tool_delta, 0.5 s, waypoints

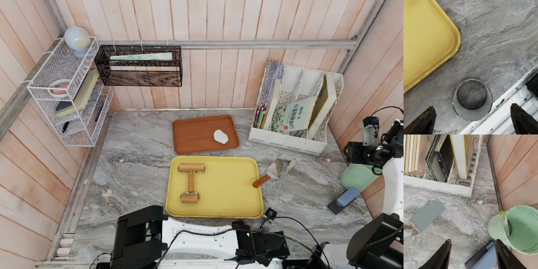R 520 647 451, 9 75 65, 99 -3 -10, 53. L 175 796 210, 32 86 39, 78 -1 -63, 89. Camera 880, 0 78 63, 100 0 0

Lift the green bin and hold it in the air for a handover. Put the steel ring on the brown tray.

R505549524504498500499 L500500500500500500501
